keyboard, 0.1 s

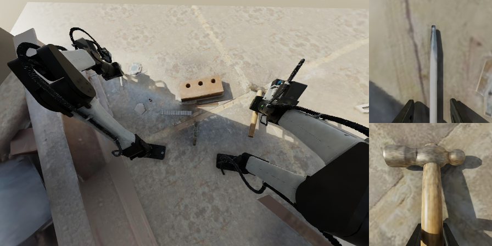R 345 534 212, 21 84 50, 93 0 -37, 23. L -444 551 432, -11 90 42, 97 0 26, 43. Camera 565, -6 98 21, 100 6 0

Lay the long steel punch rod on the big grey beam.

R> d1 r3 w2 i1 x23 L> x1
